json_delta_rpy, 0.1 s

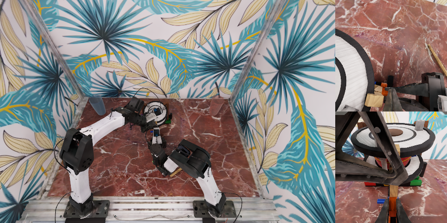R 379 -12 97, 99 9 -11, 10 -100 1, 12. L 383 -12 157, 10 -71 -70, -97 -24 10, 0. Camera -110 -60 911, 63 -2 -78, 0 -100 2

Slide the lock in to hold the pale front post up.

{"right": {"position": {"x": 0.0, "y": -0.2, "z": -2.1}, "grip": 0.00}}
